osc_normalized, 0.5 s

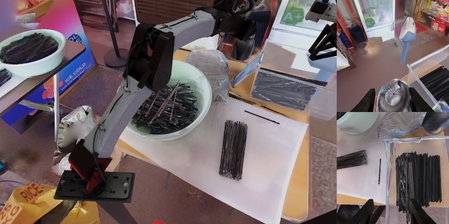R 333 -214 221, 8 54 -84, 90 -40 -18, 50. L 526 -76 190, 55 -72 -43, -79 -61 1, 50. Camera -185 172 574, 63 5 -78, 5 -100 -3

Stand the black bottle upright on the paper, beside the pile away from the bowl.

[0.000, 0.000, 0.000, 0.000, 0.000, 0.000, -0.09, 0.001, -0.005, 0.028, -0.004, 0.003, 0.001, 0.84]
